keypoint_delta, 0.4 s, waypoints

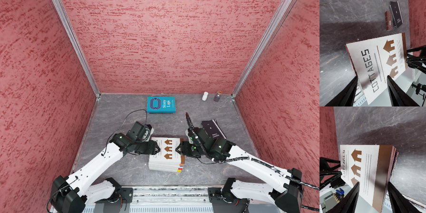R 123 754 316, -53 81 27, 84 54 4, 58. L -24 756 323, 56 81 17, 82 -51 -25, 62. Camera 925, 1 77 63, 100 -1 0

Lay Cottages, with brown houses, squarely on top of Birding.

R499502499496494497485494499 L499500504497500515504493516
